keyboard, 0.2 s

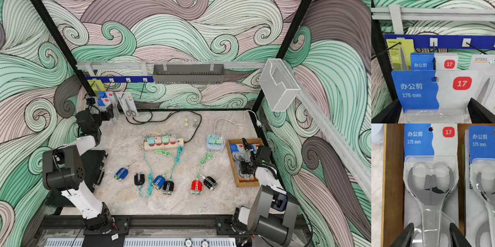R 318 828 379, -2 88 47, 100 0 5, 46. L -472 624 654, 0 3 100, 100 -1 0, 84. Camera 883, -1 77 64, 100 1 0

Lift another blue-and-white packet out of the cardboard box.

L> x5
